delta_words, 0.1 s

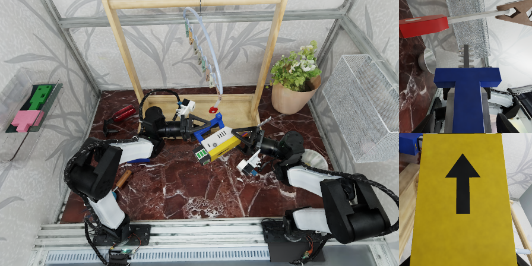R 102 634 416, -94 -7 33, 0 -98 -21, 73. L 8 631 453, 100 -2 2, -2 -97 -22, 60. Camera 867, -2 83 56, 100 3 0

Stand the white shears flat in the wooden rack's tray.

R right 0 tipaway 0 close 41 L right 0 tipaway 0 close 4
